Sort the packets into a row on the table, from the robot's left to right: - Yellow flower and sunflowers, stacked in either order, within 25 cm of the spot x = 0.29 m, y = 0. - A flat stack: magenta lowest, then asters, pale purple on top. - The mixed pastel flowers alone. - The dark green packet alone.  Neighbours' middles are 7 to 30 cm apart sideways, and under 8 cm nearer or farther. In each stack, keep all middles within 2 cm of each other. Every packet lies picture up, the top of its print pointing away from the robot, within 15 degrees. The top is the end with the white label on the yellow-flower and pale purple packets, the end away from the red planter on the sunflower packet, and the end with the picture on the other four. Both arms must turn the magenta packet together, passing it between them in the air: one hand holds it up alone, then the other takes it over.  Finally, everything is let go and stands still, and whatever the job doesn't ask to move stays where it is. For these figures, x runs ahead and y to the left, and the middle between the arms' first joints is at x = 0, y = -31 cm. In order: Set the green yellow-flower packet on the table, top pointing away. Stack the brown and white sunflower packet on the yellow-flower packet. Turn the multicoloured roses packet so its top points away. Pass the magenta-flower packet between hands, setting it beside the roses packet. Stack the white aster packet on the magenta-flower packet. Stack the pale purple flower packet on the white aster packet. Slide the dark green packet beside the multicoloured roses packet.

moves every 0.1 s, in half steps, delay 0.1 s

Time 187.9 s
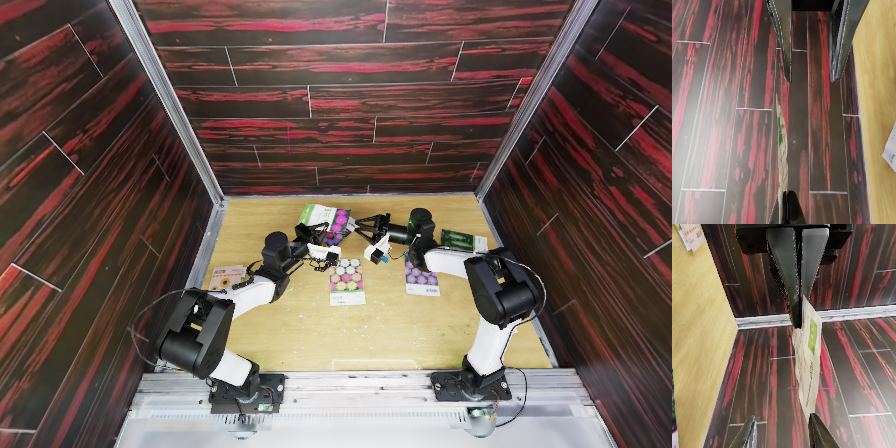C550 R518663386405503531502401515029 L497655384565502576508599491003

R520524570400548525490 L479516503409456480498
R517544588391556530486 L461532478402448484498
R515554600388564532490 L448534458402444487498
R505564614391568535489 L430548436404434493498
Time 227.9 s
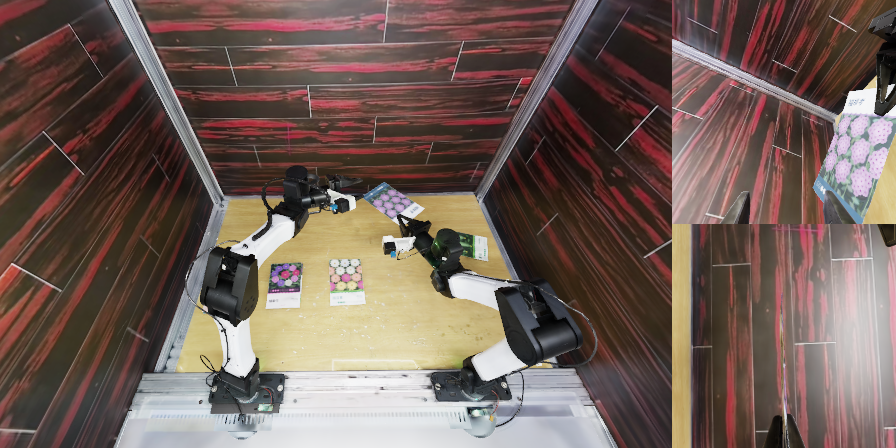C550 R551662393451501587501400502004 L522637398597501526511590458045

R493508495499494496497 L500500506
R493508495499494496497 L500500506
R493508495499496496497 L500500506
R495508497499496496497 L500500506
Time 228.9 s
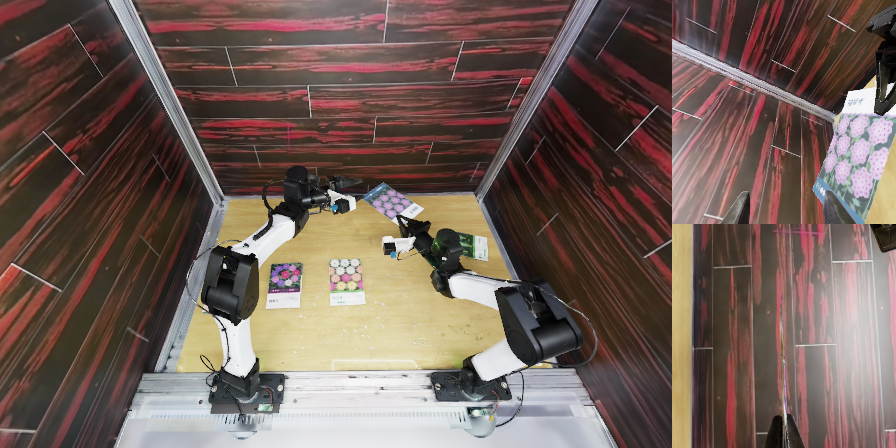C550 R551662393450501587501400502004 L522637398597501526511590458045

R497506497
R497504497
L498496501
L498496501
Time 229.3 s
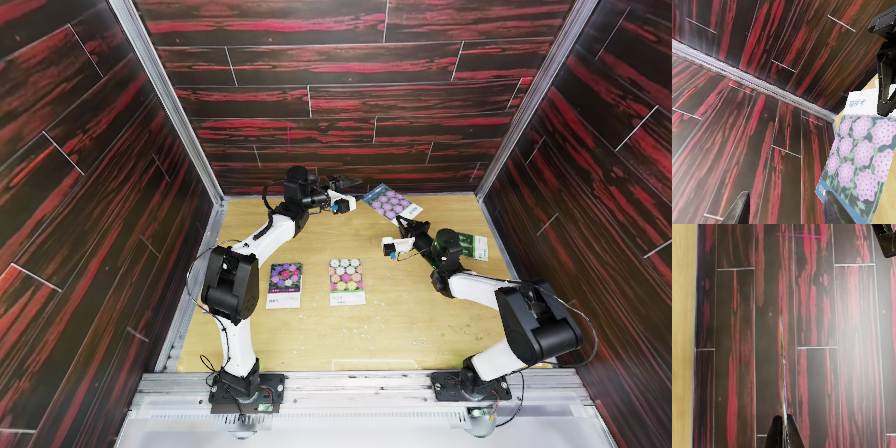C550 R550663393449502586500400502004 L522637398597500526511590459045

L498496501
L508500501508498501500
L519506497518500500500
L525536502532498504500
L528568505542498509500
L531596502550498515500
L531604500557498517500
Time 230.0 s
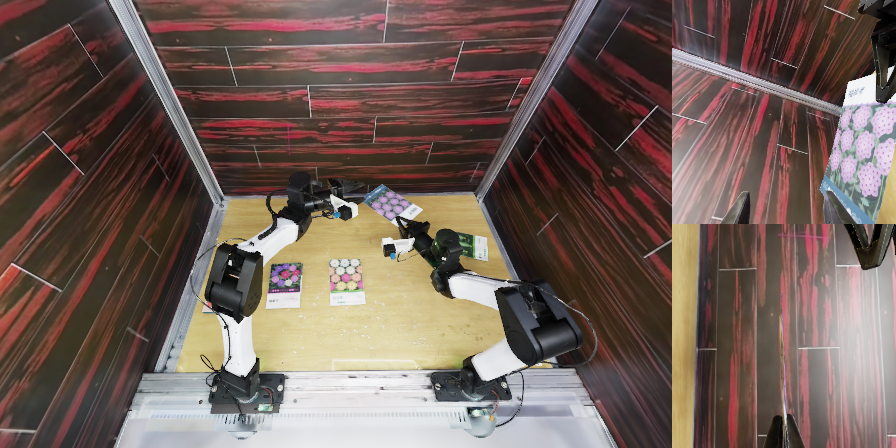C550 R550663393449502586499400502004 L525646400596500527508596472045

L536582496557500514500
L543560495554502511500
L554516501542502506500
L562488508531500502500
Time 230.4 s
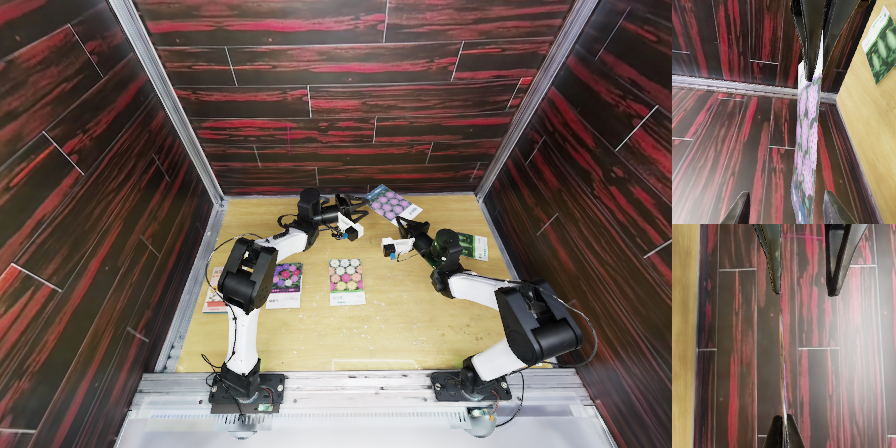C550 R550663392449502586499400502004 L530661400596502526500600492045

L564472514521500500488
L563468515517498499488
L552482511507498499482
R499504498 L545484506507500499488
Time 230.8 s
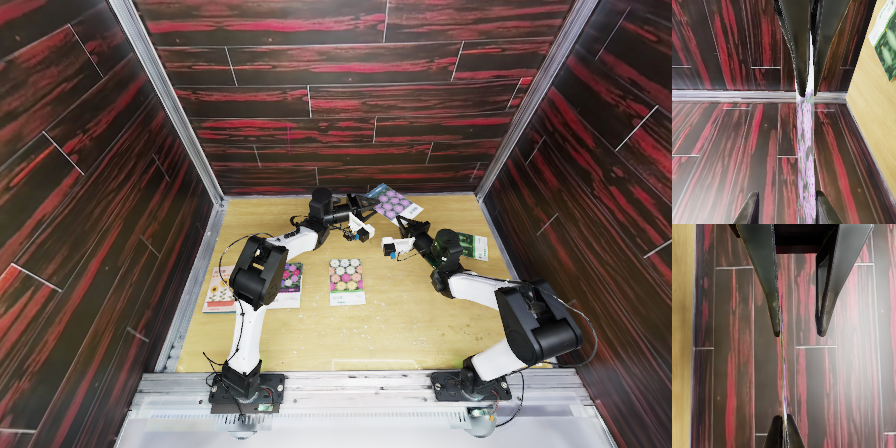C550 R550662393450501587500400501004 L538660402596500527500600499029

R497504500 L528486502504500499481
R497504500 L511488501504502499486
R497506500 L503494495503502500483
R497506500 L499498493503502500490
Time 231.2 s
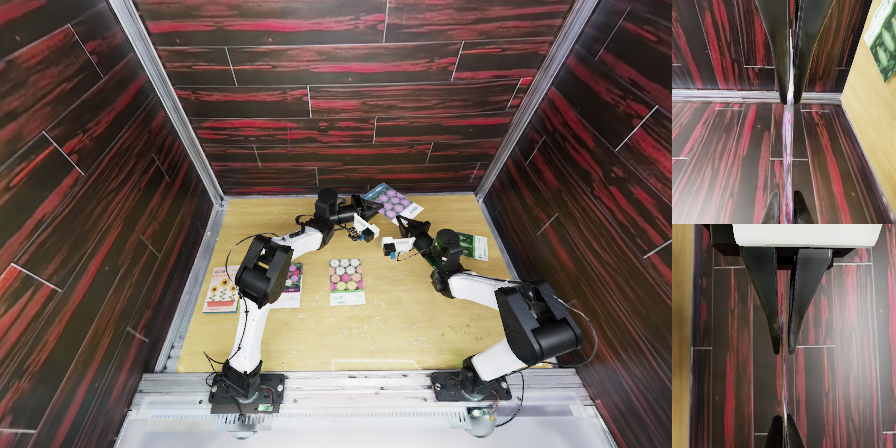C550 R550662393450500587500400500004 L540662403596502527499600497004

R497508500496498498509 L502496490
R497508500 L504496489
R506486492503498500516 L504492489
R515466484510498502516 L504492489504504499498
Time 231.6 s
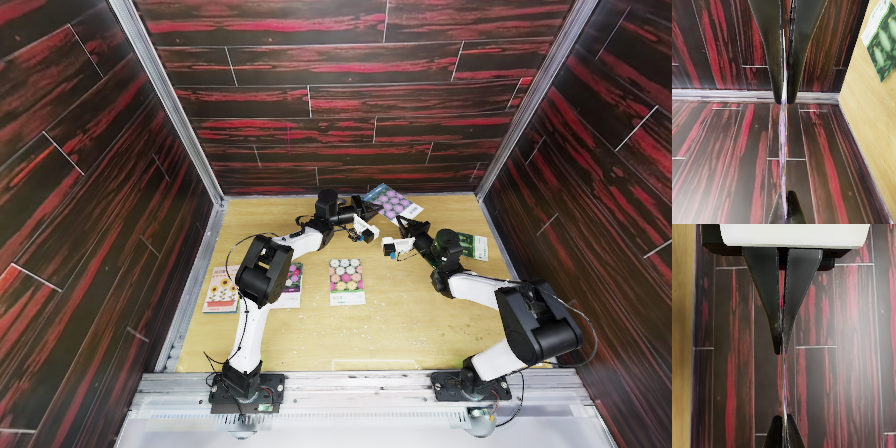C550 R550663393449502586499400502008 L540663403596502527498600496003

R524464469510498502519 L504490489504504499498
R530464461510500502511 L504490489504504499498
R536472456504502507513 L504492489504504499498
R536478456496502511509 L504492489
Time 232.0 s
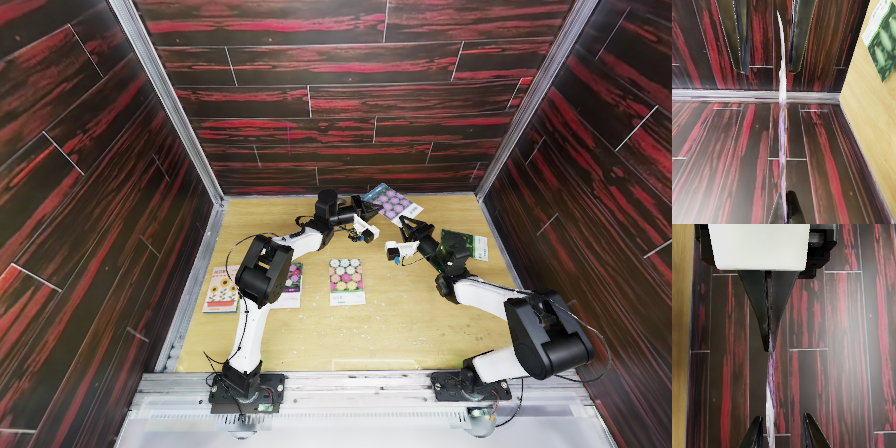C550 R552659386447499585500400499029 L540663403596502527499600497003

R531440471486500533507 L504492489
R524400488479500555500 L504494489
R516368497464498581500 L504496489
R513346500451498600500 L503496492
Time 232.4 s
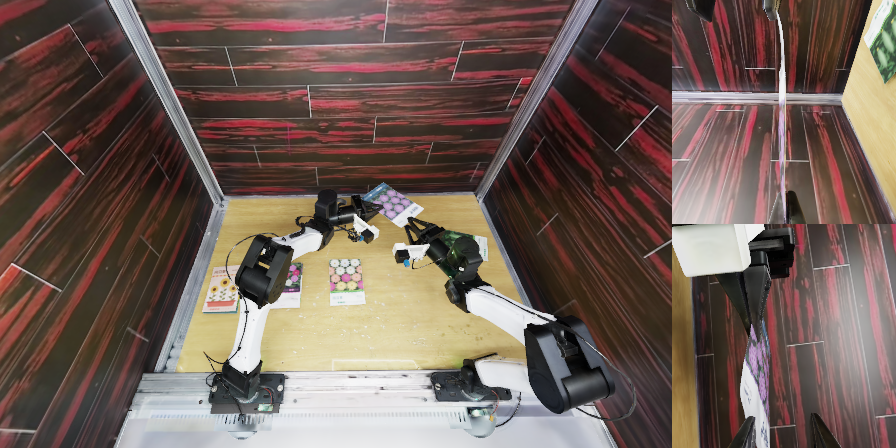C550 R555649382447496584518402507034 L540662402597501526499600498003

R513368494444496601500 L503496492
R517398489440496593500 L503496492
R513444491448496571500 L503496492
R513468497459500551500 L503496492
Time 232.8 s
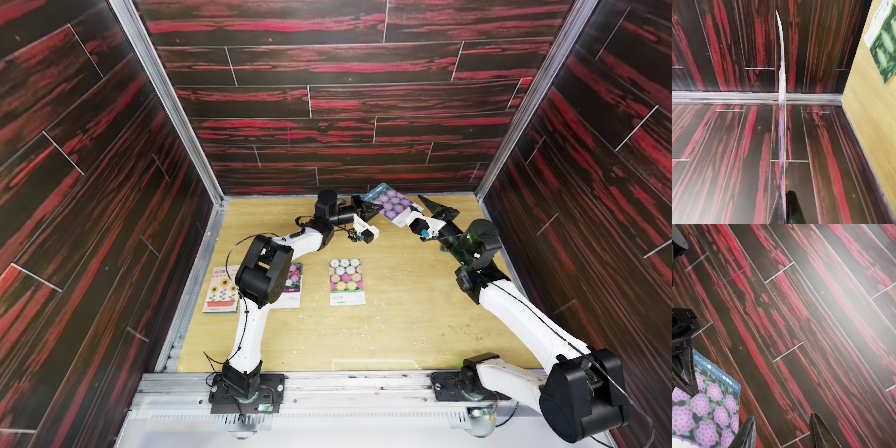C550 R555629379446491584557422528034 L540662402597501526499600498003

R509520511464502528500 L503496492
R505558522466504516500 L503496492
R507548520477504510500 L503494495
R507534518484504506500 L502492496
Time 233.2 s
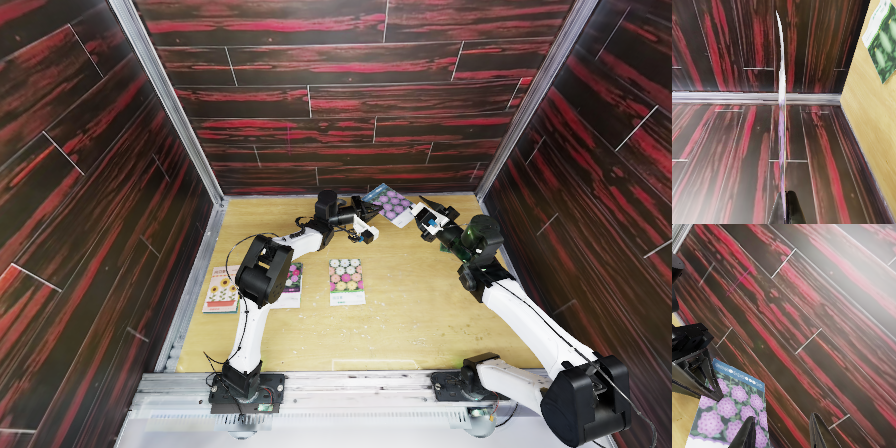C550 R555634380446499584563434540034 L540663402597502526499600498003

R509516511491506505500 L502490496
R509500508497506505500 L502490496
R509498508498506504500 L502490496
R509498508498506504500 L502490496
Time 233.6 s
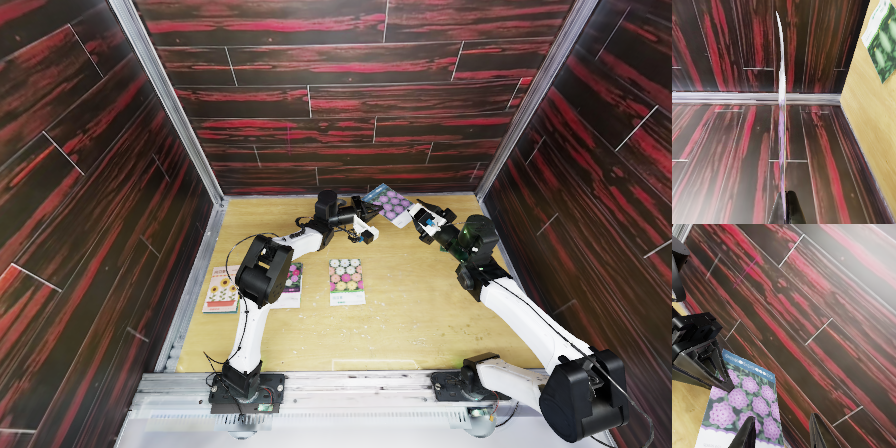C550 R555636381446502584564435542034 L540663402597502526499600498003

R511498509498506504500 L502490496
R511498509498506504500 L502492496
R511498509498506504500 L500492497
R509498508498506504500 L500492497
R509498508498506504500 L500492497
R509498508498504504500 L500492497
R509498508 L500492497
R508498506 L500492497
R508498506 L506442495497496497498
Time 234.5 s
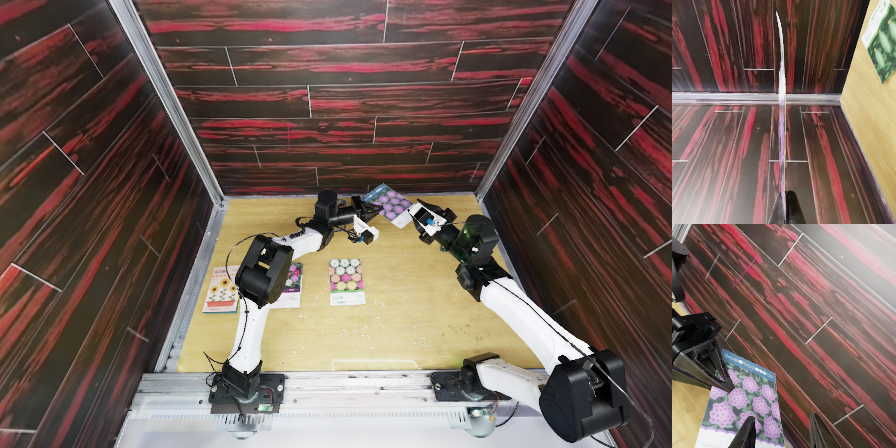C550 R555636381446502584564436542034 L540663402597502526499600498003

R508498506 L513392494494492492498
R508498506 L509380498466482495498
R508498506 L503380503443472498498
R506498508 L482412500416458503498
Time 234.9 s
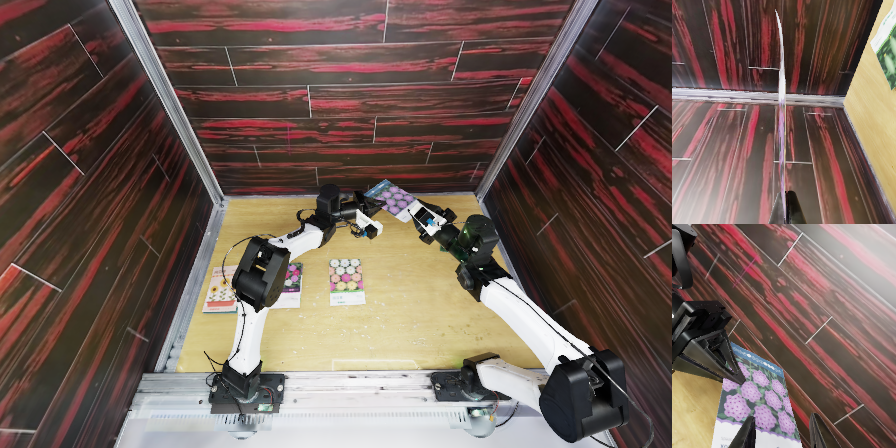C550 R556636381447502585565436542034 L542650401596503529500599488003

R504498505 L466452497396448510498
R503496503 L446488480384438515498
R503494503 L432504463382434519498
R503494503 L410514440386426524498
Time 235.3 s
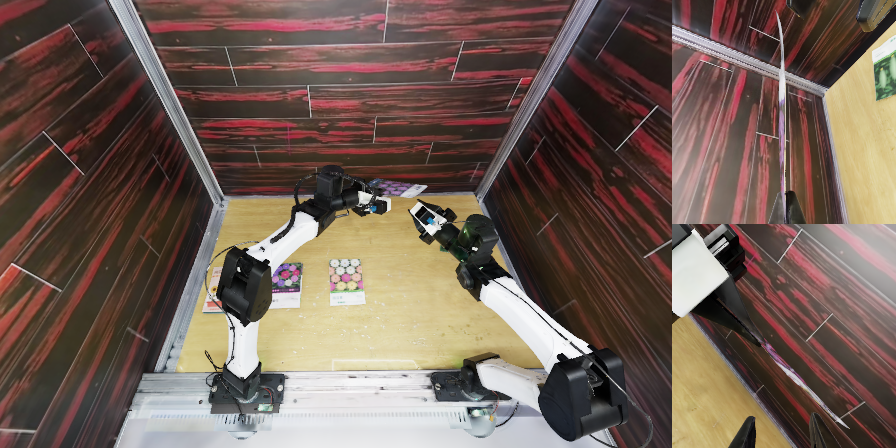C550 R556637381447503585565437543034 L537641398586525545504583445003

R504492502 L392516424392422524498
R504492502 L379544411398414529498
R504492502 L371568405402410534498
R501492502 L363614401407402545498
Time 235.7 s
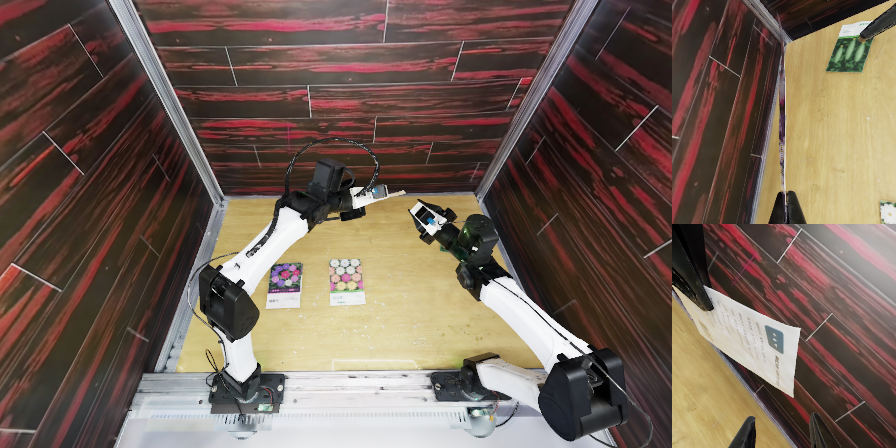C550 R556637381447503585565437542034 L523642386563558552522551417003

R501492502 L355644401412398554498
R501492502 L345632399427394562498
R501492502 L335608396444394569498
R501492502 L334582405463400577498
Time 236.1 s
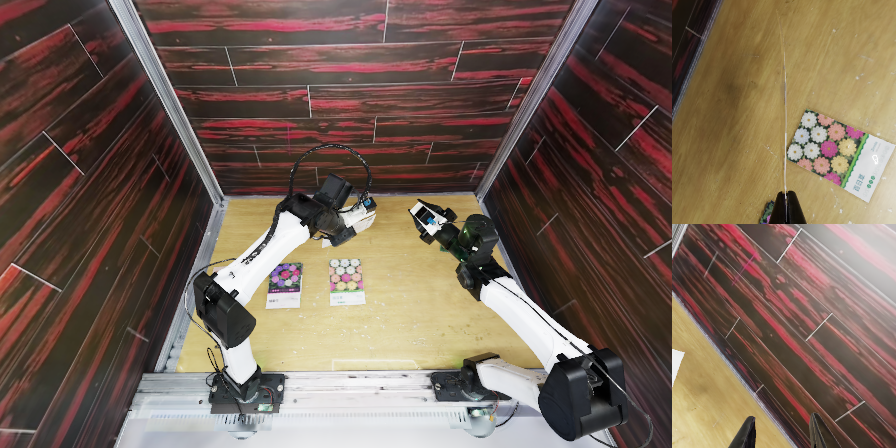C550 R556637381447503585565437542034 L506660371521588542551527418003

R501492502 L336572416475408585498
R501492502 L353564439489420583498
R500494500 L370558459498430581498
R500494500 L395560482510444573498
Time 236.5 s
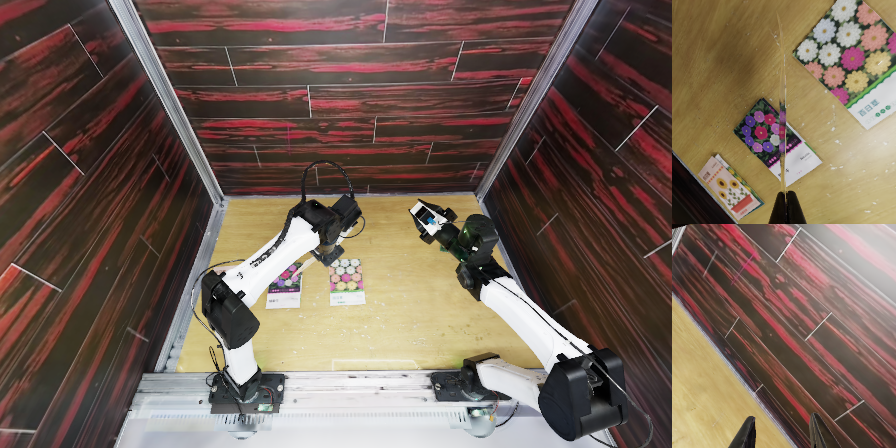C550 R556637381448503585565437542034 L489668361480592533567538436003

R500494500 L416558501517456567498
R500494500 L430556510524466561498
R500494500 L439552515527472559498
R500494500 L444546514529478559498
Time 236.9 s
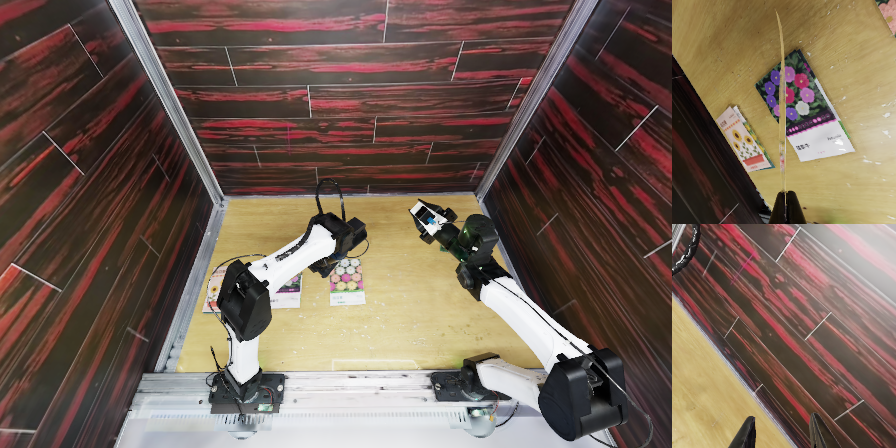C550 R556637381448503585565437542034 L478680360446579530565562455003

R500494500 L448540516531484558498
R500494500 L451534516532490556498
R500494500 L454530513534496555498
R500494500 L462528517536502551498
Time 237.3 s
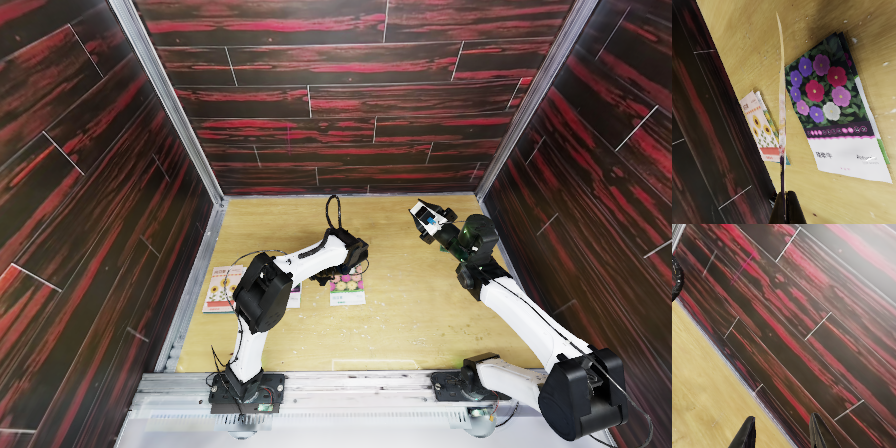C550 R556637381448503585565437542034 L471688361427560533551580468003

R500494500 L470530518537506547498
R500494500 L479532518534508537498
R500494500 L486536517530508529498
R500496500 L487534516523504520498
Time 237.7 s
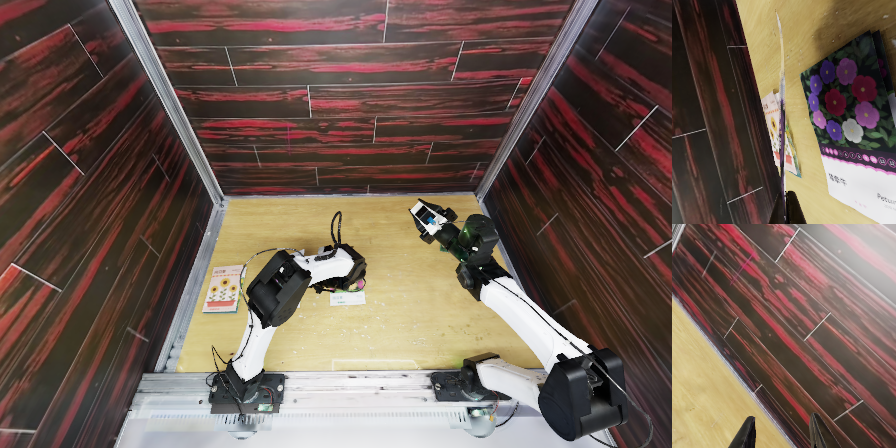C550 R556637382448502585565437542034 L468696362419543540538590480003

R499496498 L486534515516502513498
L487528509508500509498
L488524505504502507498
L486510502498502513498
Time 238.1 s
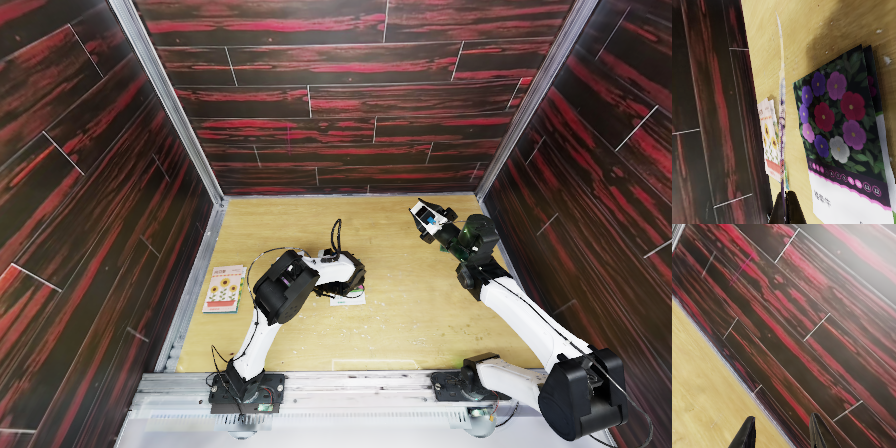C550 R556636382448502585565437542034 L468701363419541542540591487003

L480500496493502519498
L480496496491502521498
L480496496491502521498
L480494496491502521498
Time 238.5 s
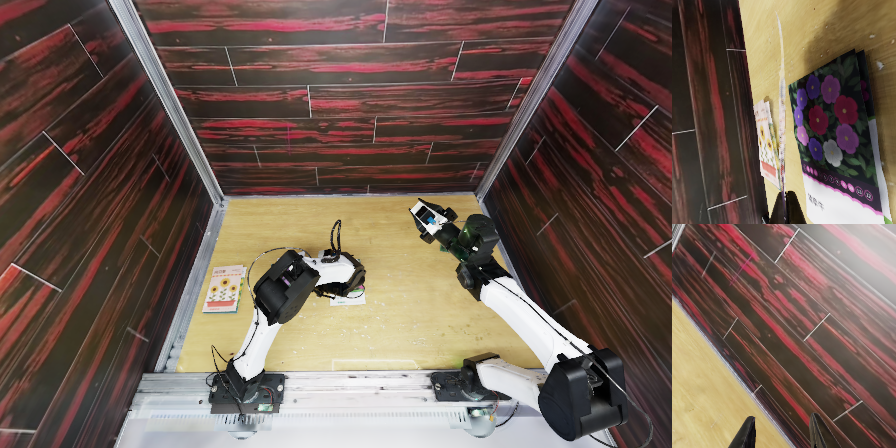C550 R556636382448502585565437542034 L468702363420542542540591487003

L480494496491502521498
L480494496491502521498
L480494496491502521498
L480494496492502518498
L482494497492502518498
L482494497492502518498
L482494497492502518498
L482494497492502518498
L482494497493502519498
L483494496492502518498
L487494498495502515498
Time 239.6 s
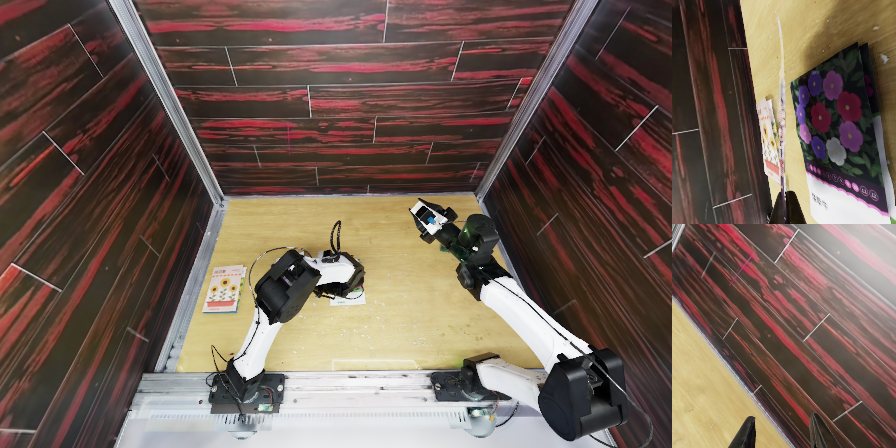C550 R556636382448502585565437541034 L467702363418539541536592485003

L492490499498502510498
L493492501498502510498
L493492501499502508498
L493492501499502508498
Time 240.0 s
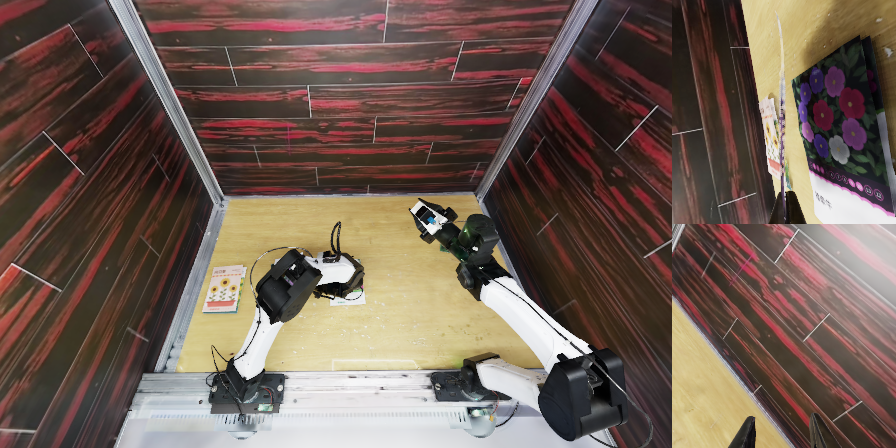C550 R556636382448502585566437541035 L467702363418539541535592484003

L493492501499502508498
L493494501498502507498
L493494501498502507498
L493494501498502507498
L494494500498502507498
L494494500498502507498
L494494500498502507498
L493494498498502507498
R517488517497508503500 L499504498502502506498
R533478535495514507500 L503514497505502503498
R557506564478526511500 L502526496504500505498
R577554590456534516500 L499538493
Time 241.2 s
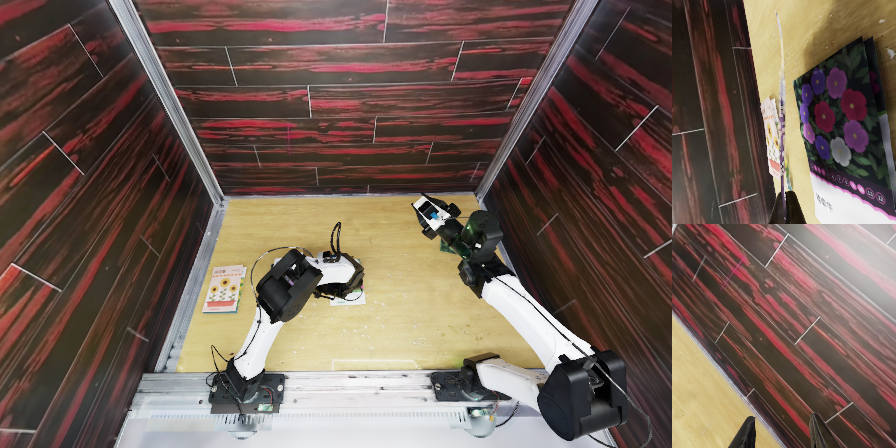C550 R560629385452498588570438536035 L466703362417537541534593485003

R597612604434542522500 L496536495500500500514
R611642605421548528500 L496532498500500494505
R626650592419554532500 L505518503500500484507
R633650578422558535500 L511510504498500476500
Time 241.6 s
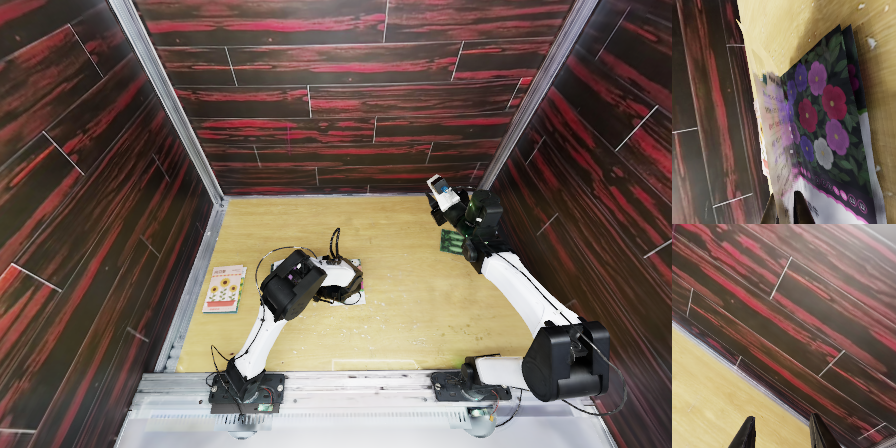C550 R576642402473521594584458534035 L466708362417538541534593484008

R640652556425562535500 L521506500497500471511
R643658541426564537500 L529500497495502470508
R644662521428566535500 L545500491493502477510
R647664509429568537500 L555506482490502485506
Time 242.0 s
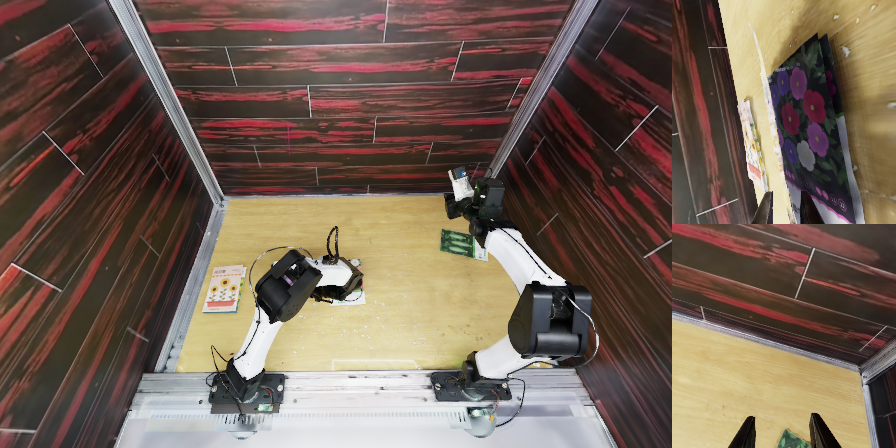C550 R596657411494545589596479517035 L467709362421546540543589483020

R640660488432568534500 L566496475491502489506
R633656473436566533500 L569486470494500492500
R602642465447554527500 L554460467496498493505
R577628463456544522500 L541436468499496490500
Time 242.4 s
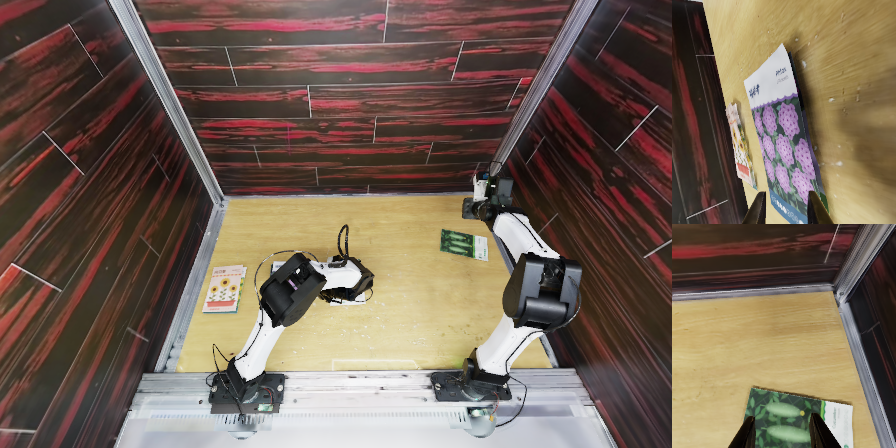C550 R622678413515570570598497482035 L478707360426552542548585480028

R532624470468526514500 L525436474499496490500
R505624478479512510500 L516438479502496490500
R490614485487504506500 L497464481497494497500
R490608488488500505500 L486492483491494505500
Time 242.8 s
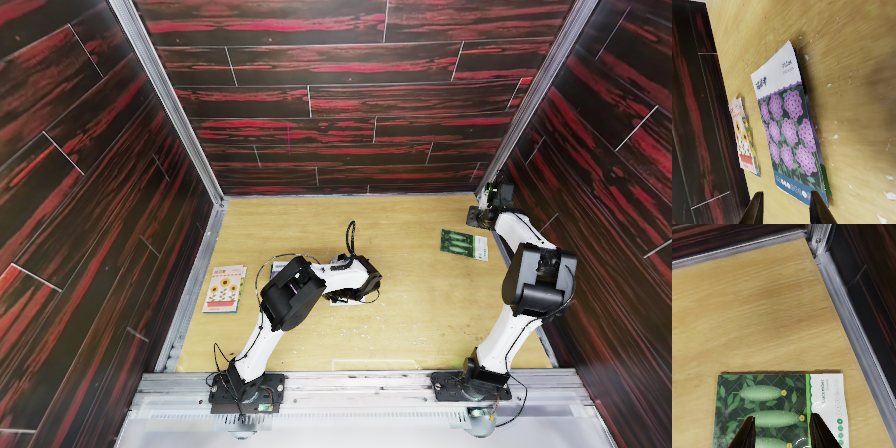C550 R626691409518577561596500472035 L481701357426554541550584480029

R493582495493500504500 L484506485490496506500
R493562498494498502500 L486510483490496506500
R491554487490498503500 L487508485490496506500
R489558478484498506500 L490506488491498505500
